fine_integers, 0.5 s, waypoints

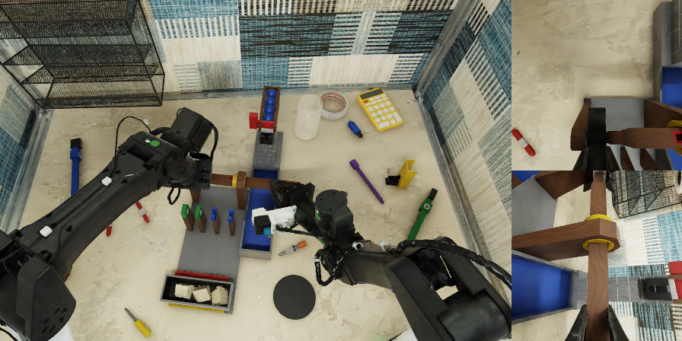R 376 -101 110, 77 59 -27, 37 -6 93, 18. L 399 78 135, 37 -6 -93, -17 -99 0, 16. Camera 19 -46 827, 49 -2 -87, -5 -100 -1
37582,-10107,10996,12598,18479,16173,1775,39949,7824,13464,30426,-2580,5846,1584

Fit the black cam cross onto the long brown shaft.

37751,-8399,11114,12519,18474,16230,0,39896,7967,13428,30495,-2573,5812,0
